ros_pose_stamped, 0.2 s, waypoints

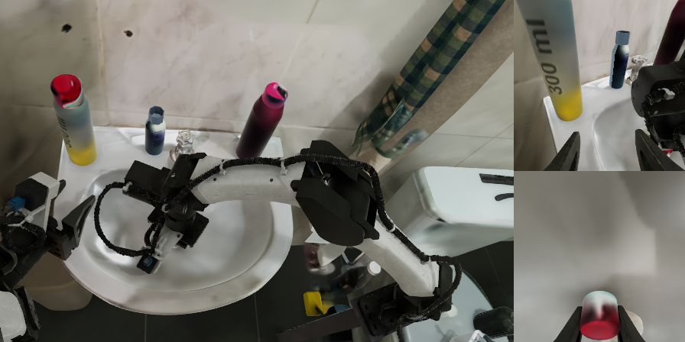R 283 60 -112, -8 2 -100, 75 66 -5, 31. L 345 224 68, 67 -72 -15, -72 -69 5, 51. Camera 46 194 701, 36 -38 -85, -35 -90 26
right_pose: {position: {x: 0.2834, y: 0.0596, z: -0.1118}, orientation: {x: -0.414, y: -0.909, z: 0.009, w: 0.039}}
right_gripper: {position: 0.0306}
left_pose: {position: {x: 0.3445, y: 0.2238, z: 0.0677}, orientation: {x: 0.703, y: -0.283, z: 0.591, w: 0.276}}
left_gripper: {position: 0.0511}

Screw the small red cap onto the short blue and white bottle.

right_pose: {position: {x: 0.2836, y: 0.0635, z: -0.1002}, orientation: {x: -0.410, y: -0.911, z: 0.005, w: 0.039}}
right_gripper: {position: 0.0000}
left_pose: {position: {x: 0.3445, y: 0.2238, z: 0.0677}, orientation: {x: 0.703, y: -0.283, z: 0.591, w: 0.277}}
left_gripper: {position: 0.0513}
